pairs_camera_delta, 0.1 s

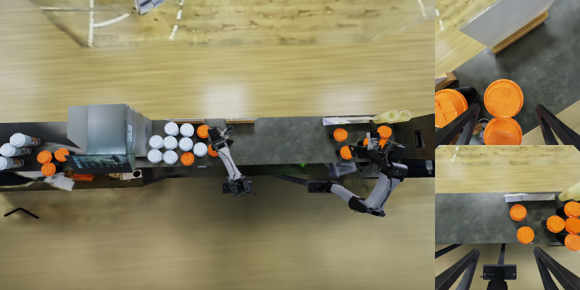R 802 8 1073, 0 -41 91, 100 -2 -1, 92. L 42 -50 1262, 23 -25 94, 84 55 -6, 91. Camera 1398, 0 -8 -100

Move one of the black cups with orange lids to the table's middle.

L: position x=-10 y=+8 z=+26 rotation rx=-0.1 ry=+0.0 rz=+0.0 grip=+1
